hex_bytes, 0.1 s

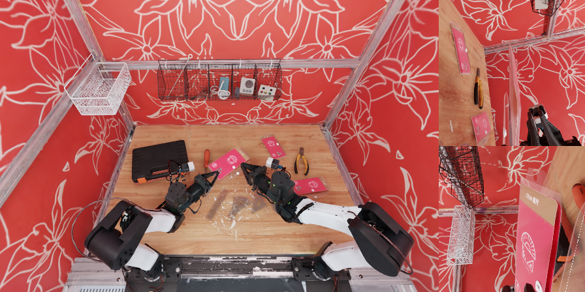R 93 678 456, -61 11 78, 7 99 -9, 11. L -20 700 434, 72 -1 69, 14 -98 -16, 9. Camera 875, -1 77 64, 100 1 0

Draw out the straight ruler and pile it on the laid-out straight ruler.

80082681180A7F9800E5E800800800800800800F22
